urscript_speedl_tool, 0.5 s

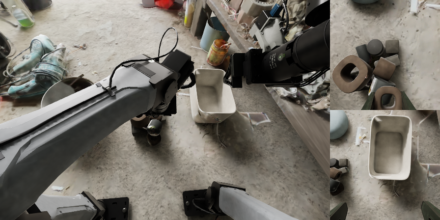R 211 247 231, -3 90 44, 100 1 5, 92. L -7 408 234, -3 94 33, 100 1 4, 32. Camera 557, 4 87 49, 100 -4 0

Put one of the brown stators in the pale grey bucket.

speedl(in_tool([0.000, 0.000, 0.000, 0.00, 0.00, 0.00]), a=5) # right
rq_move(0) # right
speedl(in_tool([0.023, -0.093, 0.001, -0.03, 0.03, 0.06]), a=5) # left
rq_move(255) # left
